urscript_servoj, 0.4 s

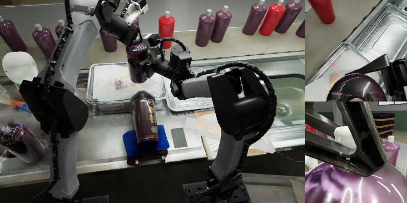R joints 14 104 54 49 -34 0, 462 -20 231, 67 74 -1, 74 -67 0, 81. L joints -22 123 141 -68 20 22, 466 -24 301, 43 -55 -72, -79 -62 0, 21. Camera -113 4 711, 59 -8 -80, -13 -99 1
servoj([0.2384, 1.8065, 0.9416, 0.8482, -0.5993, -0.0076]) # right
rq_move(34) # right
servoj([-0.3888, 2.1515, 2.4662, -1.1861, 0.3547, 0.3870]) # left
rq_move(197) # left

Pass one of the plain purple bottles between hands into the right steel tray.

servoj([0.2367, 1.8051, 0.9452, 0.8255, -0.6014, -0.0092]) # right
rq_move(144) # right
servoj([-0.3919, 2.1611, 2.4904, -1.2005, 0.3422, 0.3804]) # left
rq_move(158) # left
